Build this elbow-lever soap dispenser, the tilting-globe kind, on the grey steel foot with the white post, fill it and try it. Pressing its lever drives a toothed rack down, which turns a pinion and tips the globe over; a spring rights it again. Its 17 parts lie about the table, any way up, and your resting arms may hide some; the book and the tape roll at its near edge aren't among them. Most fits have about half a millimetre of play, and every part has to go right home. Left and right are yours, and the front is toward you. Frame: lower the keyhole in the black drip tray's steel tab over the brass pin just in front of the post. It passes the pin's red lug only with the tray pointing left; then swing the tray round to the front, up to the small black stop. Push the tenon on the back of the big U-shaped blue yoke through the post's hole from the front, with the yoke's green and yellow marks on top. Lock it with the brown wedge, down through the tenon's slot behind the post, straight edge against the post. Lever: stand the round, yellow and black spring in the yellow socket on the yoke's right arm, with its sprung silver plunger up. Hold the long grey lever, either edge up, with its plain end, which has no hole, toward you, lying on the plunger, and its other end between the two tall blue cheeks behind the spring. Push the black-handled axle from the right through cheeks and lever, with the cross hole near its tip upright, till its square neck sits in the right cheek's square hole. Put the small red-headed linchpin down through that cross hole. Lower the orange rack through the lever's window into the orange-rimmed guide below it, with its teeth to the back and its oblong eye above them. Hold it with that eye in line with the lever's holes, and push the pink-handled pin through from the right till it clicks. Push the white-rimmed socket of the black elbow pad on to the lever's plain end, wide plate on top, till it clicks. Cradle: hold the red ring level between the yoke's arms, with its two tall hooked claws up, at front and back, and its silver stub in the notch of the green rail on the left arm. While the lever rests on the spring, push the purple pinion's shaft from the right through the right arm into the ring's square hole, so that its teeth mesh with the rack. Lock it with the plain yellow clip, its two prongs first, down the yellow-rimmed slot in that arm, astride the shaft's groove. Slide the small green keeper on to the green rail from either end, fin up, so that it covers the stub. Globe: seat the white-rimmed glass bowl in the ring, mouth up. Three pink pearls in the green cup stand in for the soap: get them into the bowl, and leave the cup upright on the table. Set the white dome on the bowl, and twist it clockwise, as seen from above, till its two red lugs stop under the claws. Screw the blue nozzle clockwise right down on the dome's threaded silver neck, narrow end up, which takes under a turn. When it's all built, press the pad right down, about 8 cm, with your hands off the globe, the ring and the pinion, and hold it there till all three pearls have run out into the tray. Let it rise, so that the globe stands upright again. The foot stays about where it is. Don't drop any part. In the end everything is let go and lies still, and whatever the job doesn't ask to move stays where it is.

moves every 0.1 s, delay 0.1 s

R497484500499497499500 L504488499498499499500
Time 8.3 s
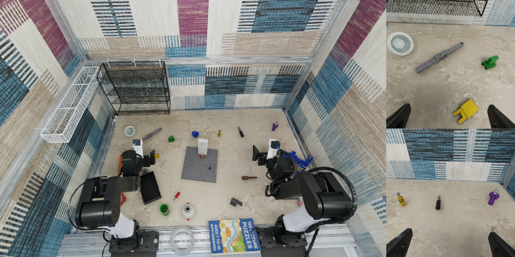C552 R584699377494515599600504506092 L433711378506546589600495496091

R494468500499495499500 L507476498496499497500
R487461497498488497482 L517477493491497493460
R480467494496481495482 L526481491489495490460
R475491487490476494490 L531499482482493489461
R470504482487473494500 L530514473477490489481
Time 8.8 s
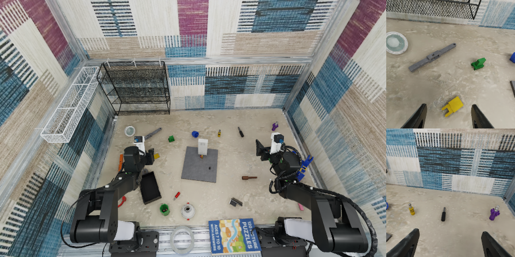C552 R581684376481513597598500519075 L441706375509554583599487498044

R468502477489472495500 L524516467476488492490
R468494474493471496500 L521511465478486494500
R475493478496478498500 L511504474485487496500
R475490476497478499500 L508502471486486498500
R475489473497477500500 L507501467485486500500
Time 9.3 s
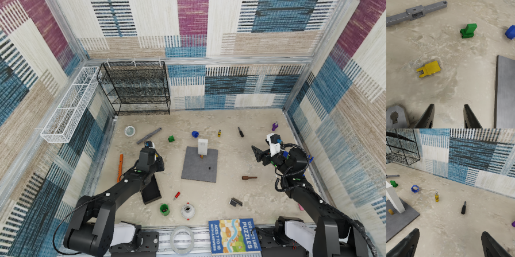C552 R573683369457522588590499544074 L452713363508573568598481510034

R479486476499480500500 L507499470487487501500
R479483473500480501500 L505496467488487503500
R478484469500479501500 L500497462488485505500
R480484470500481501500 L498496462489486506500
R483485473500483502500 L493494464491486507500
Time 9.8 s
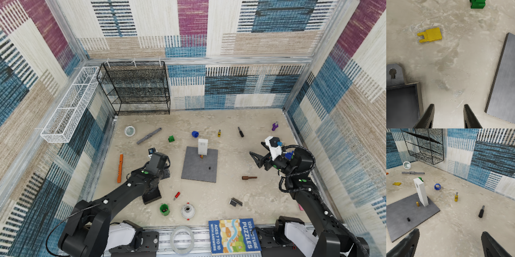C552 R566677360438522575577499564074 L458714349499584554596486524034

R486488477499486502500 L488493468493486509500
R489491481499488502500 L487492471494487509500
R490492483499490502500 L487492476496489509500
R492492486500492502500 L487492482497490508500
R494493490500494501500 L487495489499493506500
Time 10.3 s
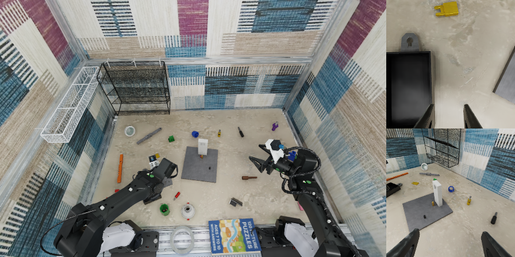C552 R562675354428521567568501573074 L457714338487588546593496535034

R496494494500496501500 L488497496500494505500
R497494496500497501500 L489500500501496504500
R497495496 L489502500500497504500
R498495497 L490505501500498504500
R498495497 L489508500499498505500
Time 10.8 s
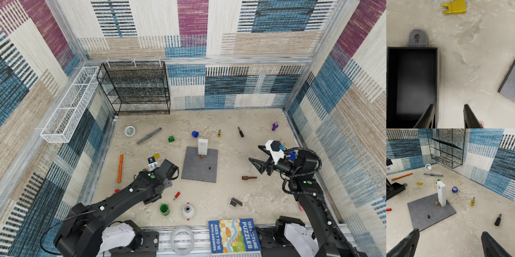C552 R561674353427520565567501575074 L456714338485588546592496538034

R499496498 L489508499499498505500
L490505498499498505500
L490503498499498505500
L490502498499498505500
L490502498499499505500
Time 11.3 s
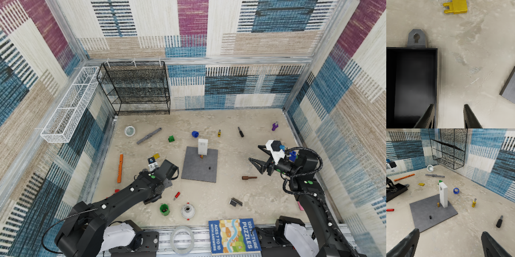C552 R561673352426520564565501576074 L456716338484588546592496539034

L491502498499499505500
L492502497499499504500
L493502497498499503500
L495502497498500502500
L497501497
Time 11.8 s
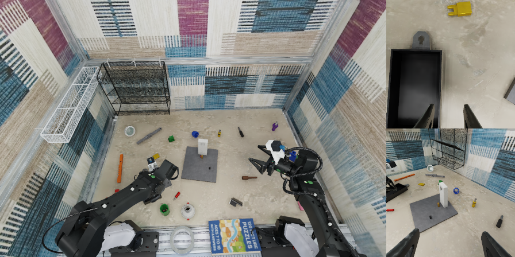C552 R561673352426520564565501576074 L454716338481587545592499540034

L499501498
hold
hold
hold
hold
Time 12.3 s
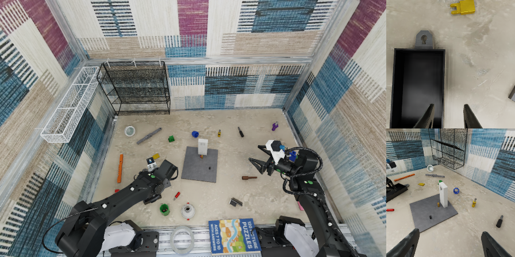C552 R561673352426520564565501576074 L453716338480587545592501539034

L493509501502500500500
L486516503503500500500
L487514503504500500500
L497503508505501498500
L507493512507502496500
L505499515506501497500
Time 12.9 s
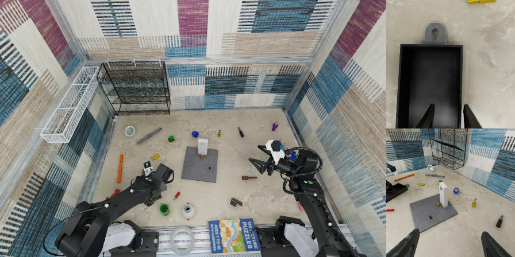C552 R561673352426520564565501576074 L448722336478587543592504540034

L502505516504500497500
L501508514503500498500
L503506511503501498500
L507501508503502497500
L506502509503501497500
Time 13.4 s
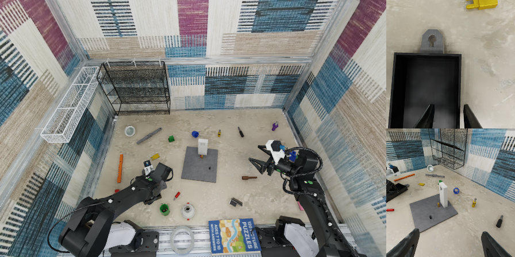C552 R561673352426520564565501576074 L447725339477586545591503540034

L504505510502501497500
L503508510502500497500
L504506508502501497500
L506505508502501496500
L506504509502501496500
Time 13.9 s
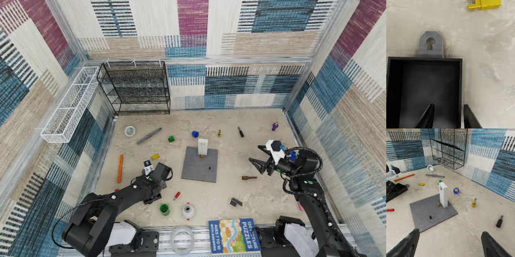C552 R561673352426520564565501576074 L446727341477586545591503540034

L505506509502501496500
L505507508502501496500
L506505507502501496500
L507502507502501496500
L508500506502501496500
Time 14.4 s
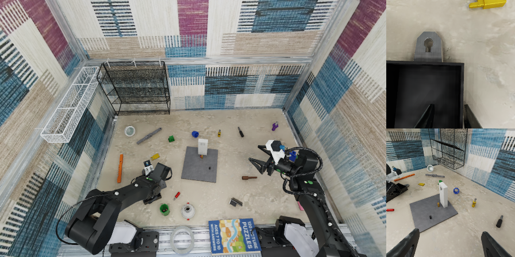C552 R561673352426520564565501576074 L445729342477586545591503541034

L507499505502501496500
L507499505501501497500
L506500504501501497500
L506500504501501497500
L505499504
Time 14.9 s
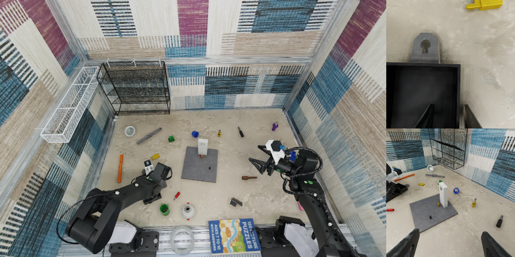C552 R561673352426520564565501576074 L446729342478586546591502540034

L504499503
L502499501
hold
hold
L501500501500500499466
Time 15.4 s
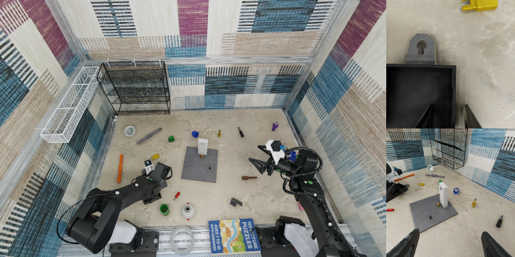C552 R561673352426520564565501576074 L447729343479586547592500540034

L501500501500500499466
L501500500500500499487
hold
hold
hold
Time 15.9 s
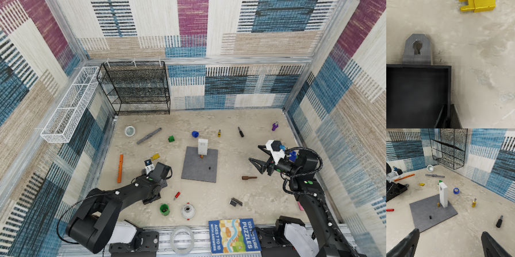C552 R561673352426520564566501576074 L447729343480586547592499540003

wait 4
L500490500
L500481501
L503472502498504501498
L504464505497508502498
L507465508496514504498
L508471507494519506498
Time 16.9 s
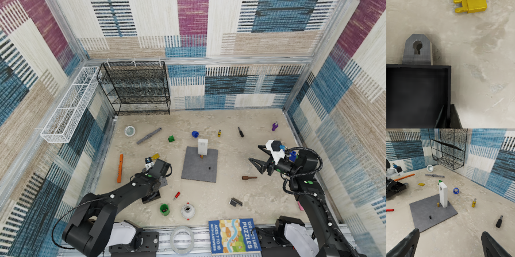C552 R561673352426520564566501575074 L449724343483588544593500536003

L509478503492523507498
L509482502491525507498
L509484503492526506498
L510485505492527505498
L511485505493528505498
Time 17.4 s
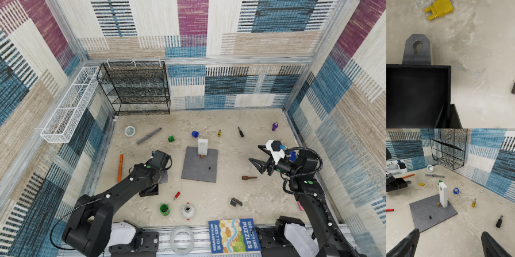C552 R561673352426520564566501575074 L453717343492593536600506507003

L512485505493529504498
L513484506494529503498
L512485505495529502498
L513485505496529501498
L513484505496529501498
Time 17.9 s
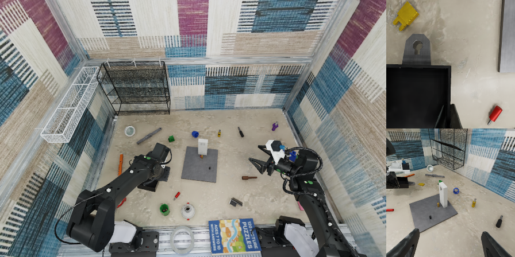C552 R561673352426520564566501575074 L457713344500596527597506477003

L514484506497529500498
L514483506498530499498
L513484506498530498498
L513484505498530498498
L515483506499530497498
